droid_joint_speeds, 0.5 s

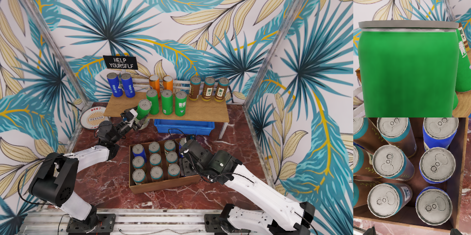R joints 52 64 70 -67 13 35, 189 -125 231, 45 23 -86, 27 -96 -12, 66. L joints -17 94 46 62 27 19, 426 93 290, 70 -69 20, -58 -71 -41, 56. Camera -98 -59 896, 63 -2 -78, 0 -100 2

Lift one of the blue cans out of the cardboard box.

[0.05, -0.02, -0.26, 0.18, 0.08, 0.02, 0.30, 0.08, 0.35, 0.39, -0.23, -0.22, -0.41, 0.53]
